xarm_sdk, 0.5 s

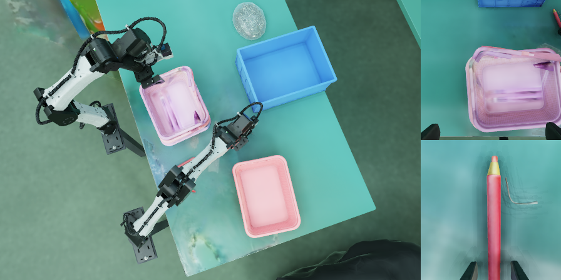R 502 23 17, 30 11 -95, 36 -93 0, 30. L 277 283 320, 50 2 -87, 2 -100 -2, 94. Camera 312 -196 1362, 6 18 -98, 95 -32 0
right.set_servo_cartesian([502.0, 23.2, 17.0, 179.9, -18.7, 21.1])
right.set_gripper_position(268)
left.set_servo_cartesian([276.6, 283.0, 319.7, -178.8, -29.7, 0.5])
left.set_gripper_position(850)

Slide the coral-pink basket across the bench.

right.set_servo_cartesian([477.4, -17.2, 113.9, 170.7, -20.2, 9.3])
right.set_gripper_position(405)
left.set_servo_cartesian([276.5, 282.9, 319.8, -178.9, -29.7, 0.5])
